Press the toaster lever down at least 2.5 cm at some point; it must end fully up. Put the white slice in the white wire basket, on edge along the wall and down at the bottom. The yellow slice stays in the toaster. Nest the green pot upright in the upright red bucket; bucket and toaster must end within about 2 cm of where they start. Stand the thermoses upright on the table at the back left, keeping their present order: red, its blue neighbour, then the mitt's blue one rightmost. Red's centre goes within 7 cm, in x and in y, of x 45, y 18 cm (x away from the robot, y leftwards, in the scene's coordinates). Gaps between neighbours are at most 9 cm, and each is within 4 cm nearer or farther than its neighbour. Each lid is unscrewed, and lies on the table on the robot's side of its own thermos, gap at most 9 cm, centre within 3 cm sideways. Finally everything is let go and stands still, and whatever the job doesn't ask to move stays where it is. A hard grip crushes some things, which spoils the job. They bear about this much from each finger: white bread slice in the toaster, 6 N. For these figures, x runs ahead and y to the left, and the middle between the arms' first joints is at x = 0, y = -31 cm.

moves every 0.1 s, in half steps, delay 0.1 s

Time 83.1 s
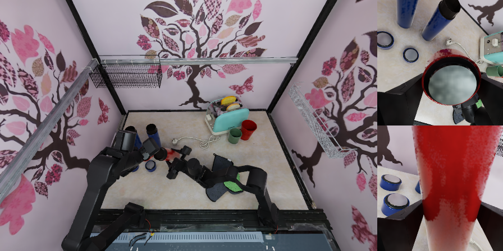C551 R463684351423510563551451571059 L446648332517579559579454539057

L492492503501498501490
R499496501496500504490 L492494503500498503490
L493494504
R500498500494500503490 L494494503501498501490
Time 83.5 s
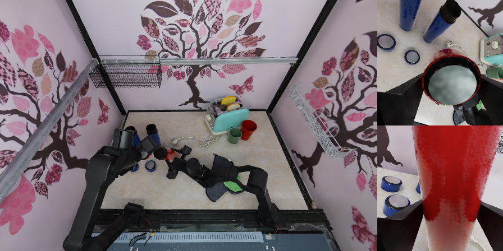C551 R463684351423510563553455572059 L445646332516579559580454540057

L493494504
R500498500496500502490 L492494503501496501490
R500498500496500502490 L492492503
R500498500497500503490 L493494504500498503490
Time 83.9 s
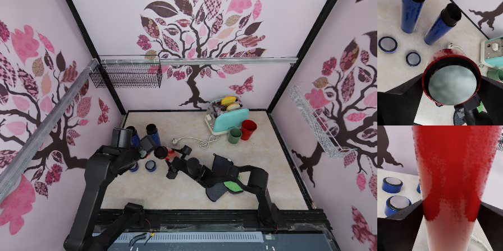C551 R464684351423512563553457573059 L443645333514579560579455541057

R500498500497500503490 L493494504
R499498501483500509490 L496496502
R500500500469500515490
R499496499462500519490
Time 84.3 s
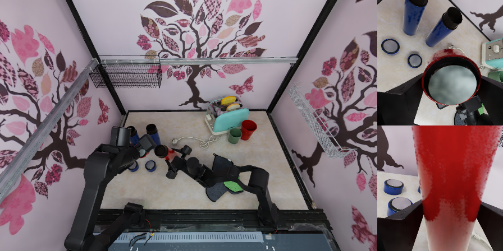C551 R463684351423513562555464576059 L442645334512579560579456541057

R499496499462500519490
R499494499464500518490
R499496499464500518490
R500498500478500512490
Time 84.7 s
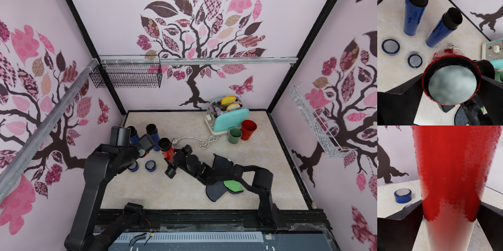C551 R463684351422520559559495580059 L442644334512579560579456542057

R500498500492500506490
hold
hold
hold
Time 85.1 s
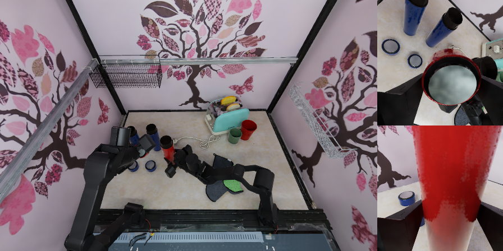C551 R463684351421520558560499580059 L442644334512579560579456542057

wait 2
L495508509499498501490
L478530532490492507490
L452564556478486512490
L421596571466480515490
L390624569458476515490
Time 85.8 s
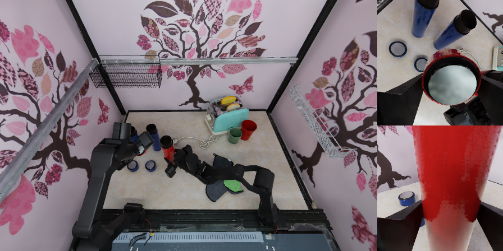C551 R463683351421520558560499580059 L435653341504585552578465551057

L368644551454476511490
L358658522451476503490
L358660489452476495490
L373652462456478491490
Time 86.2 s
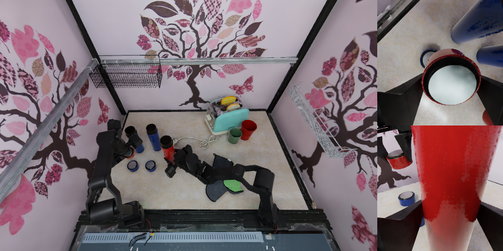C551 R463683351421520558560499580059 L405687348494598518567491573057

L398630447463482487490
L431600448474486486490
L461562463484492490490
L487526485493496496490
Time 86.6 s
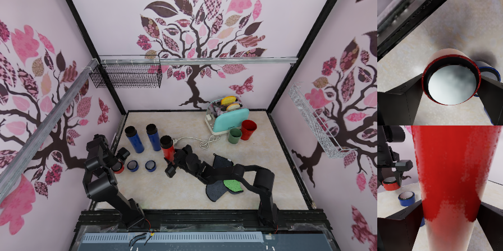C551 R463683351421520558560499580059 L390707338502600498559501581057

L497504497
hold
hold
hold
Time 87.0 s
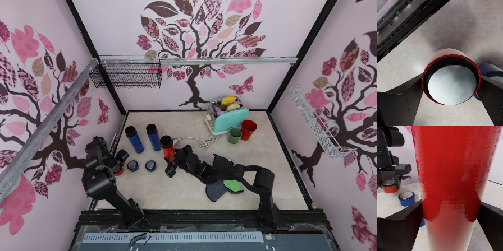C551 R463683351421520558560499580059 L390708338502600497559501581057

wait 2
L494502506
L490506513
L489508517
L489508517
L489508517
